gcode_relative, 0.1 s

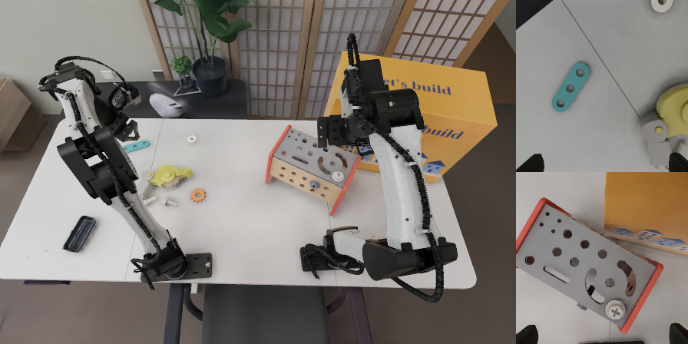R 215 -222 302, 45 -2 -89, -5 -100 0, 94. L 383 377 172, 24 -15 -96, -61 -79 -3, 88. Camera -197 3 862, 51 -3 -86, -6 -100 -1

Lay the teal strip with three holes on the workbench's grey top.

T1 G91 G1 X-0.5 Y-0.3 Z0.1
T2 G91 G1 X10.7 Y9.7 Z-17.1 A0.7 B0.7 C-4.5 S82.3
